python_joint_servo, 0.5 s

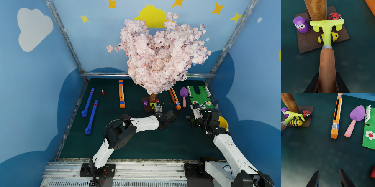R joints 1 56 31 -17 -17 -15, 294 -272 124, 72 25 -65, 33 -94 0, 33. L joints -59 123 87 -26 -40 -52, 344 -61 58, 74 3 -67, 5 -100 1, 22. Camera -126 62 870, 64 0 -77, 1 -100 1
right.servo_j([0.019, 0.976, 0.535, -0.303, -0.293, -0.254])
right.gripper.move(0.033)
left.servo_j([-1.026, 2.147, 1.517, -0.457, -0.704, -0.911])
left.gripper.move(0.022)

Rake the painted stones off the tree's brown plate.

left.servo_j([-1.030, 2.163, 1.473, -0.386, -0.743, -0.919])
left.gripper.move(0.000)
